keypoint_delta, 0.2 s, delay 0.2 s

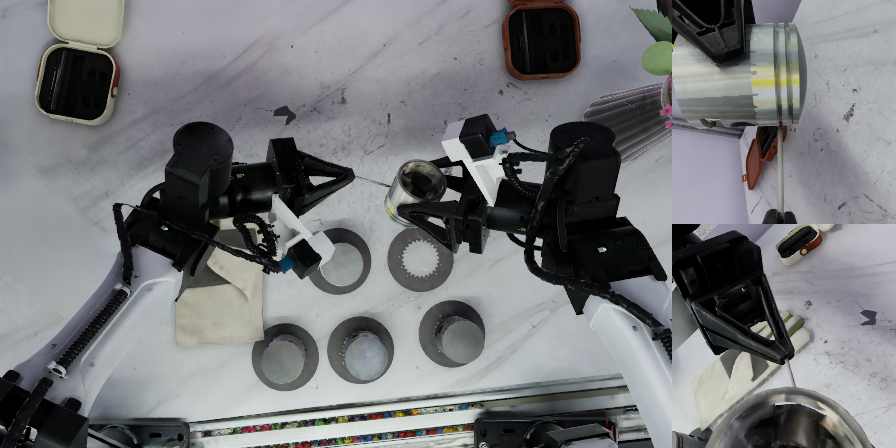R 109 690 72, -90 39 19, 39 50 77, 59. L 22 713 91, 95 28 16, -19 88 -44, 2. Camera 865, 2 100 5, 100 -2 0

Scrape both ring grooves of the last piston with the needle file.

R499499498518525541489483477 L502496489499500508497508505
